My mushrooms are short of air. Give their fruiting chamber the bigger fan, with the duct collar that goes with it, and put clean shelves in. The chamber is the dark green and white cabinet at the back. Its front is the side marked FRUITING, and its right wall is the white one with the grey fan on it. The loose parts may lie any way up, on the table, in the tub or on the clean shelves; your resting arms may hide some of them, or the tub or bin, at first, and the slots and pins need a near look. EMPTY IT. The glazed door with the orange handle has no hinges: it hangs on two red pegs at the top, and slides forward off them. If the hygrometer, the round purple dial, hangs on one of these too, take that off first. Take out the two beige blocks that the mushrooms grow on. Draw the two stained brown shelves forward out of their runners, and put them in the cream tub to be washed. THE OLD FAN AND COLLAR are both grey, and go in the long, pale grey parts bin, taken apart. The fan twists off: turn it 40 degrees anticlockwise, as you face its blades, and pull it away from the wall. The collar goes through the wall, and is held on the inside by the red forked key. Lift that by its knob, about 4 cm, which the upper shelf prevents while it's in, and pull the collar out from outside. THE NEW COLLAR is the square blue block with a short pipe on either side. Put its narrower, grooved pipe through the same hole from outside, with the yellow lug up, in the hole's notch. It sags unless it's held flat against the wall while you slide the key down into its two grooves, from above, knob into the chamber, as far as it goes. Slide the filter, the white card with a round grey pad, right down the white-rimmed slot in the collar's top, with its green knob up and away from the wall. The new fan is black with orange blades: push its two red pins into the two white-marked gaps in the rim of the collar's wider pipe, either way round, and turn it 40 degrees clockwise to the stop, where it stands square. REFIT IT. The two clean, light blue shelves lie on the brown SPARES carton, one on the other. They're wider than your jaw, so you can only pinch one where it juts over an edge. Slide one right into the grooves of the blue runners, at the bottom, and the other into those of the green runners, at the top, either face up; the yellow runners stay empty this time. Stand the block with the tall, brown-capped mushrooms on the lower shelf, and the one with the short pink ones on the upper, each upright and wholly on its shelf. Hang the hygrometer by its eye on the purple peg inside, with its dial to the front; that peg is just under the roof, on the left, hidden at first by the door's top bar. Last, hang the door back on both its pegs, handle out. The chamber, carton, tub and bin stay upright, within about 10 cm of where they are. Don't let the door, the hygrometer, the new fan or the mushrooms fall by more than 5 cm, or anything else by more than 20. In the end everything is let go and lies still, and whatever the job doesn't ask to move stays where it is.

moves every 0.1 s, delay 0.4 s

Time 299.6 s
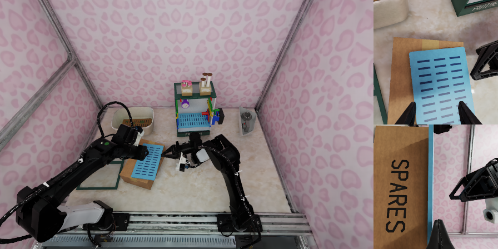C551 R467698356405499470501400498000 L445686354525586545596485475056

R505489503501502501500
R507488504
R509487504502503501500
R511486504502503501500
R511486503502503501500
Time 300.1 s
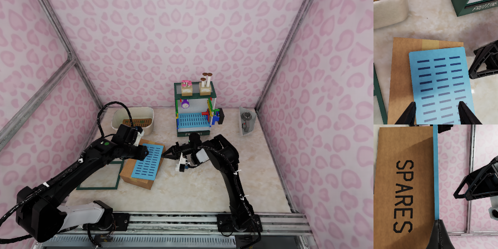C551 R467700356405500470500400501000 L445686354525586545596485475056

R509487503502502501500
R507489501
R506490500
R506490500
R506490500
